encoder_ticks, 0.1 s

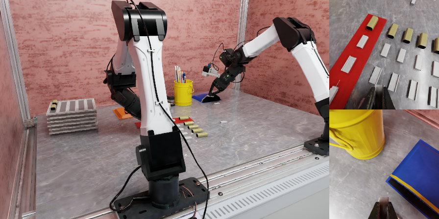R joints 1 128 96 -25 -24 -30, 543 -227 57, 49 40 -78, 62 -78 -1, 13. L joints -2 112 64 -28 47 68, 364 157 44, 12 -74 -66, -98 -19 4, 13. Camera -370 485 360, 85 -42 -32, -44 -90 0
2055,3504,3138,1759,1776,1710,13,2021,3318,2778,1729,2582,2826,13

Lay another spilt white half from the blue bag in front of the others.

2054,3495,3143,1757,1776,1709,7,2015,3258,2724,1691,2601,2899,7
